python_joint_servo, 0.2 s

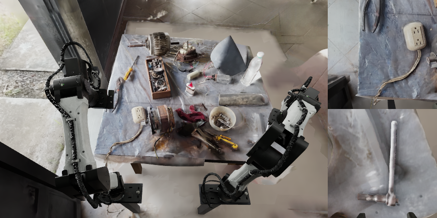R joints -44 95 81 -62 -5 -17, 265 -463 124, 23 -10 -97, -45 -89 -2, 39. L joints 13 77 97 -84 5 12, 274 278 283, 45 1 -89, 1 -100 -1, 94. Camera -154 20 884, 55 1 -83, 1 -100 -1
right.servo_j([-0.766, 1.660, 1.405, -1.079, -0.095, -0.289])
right.gripper.move(0.039)
left.servo_j([0.231, 1.345, 1.700, -1.463, 0.094, 0.205])
left.gripper.move(0.094)

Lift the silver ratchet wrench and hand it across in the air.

right.servo_j([-0.775, 1.673, 1.410, -1.079, -0.082, -0.292])
right.gripper.move(0.038)
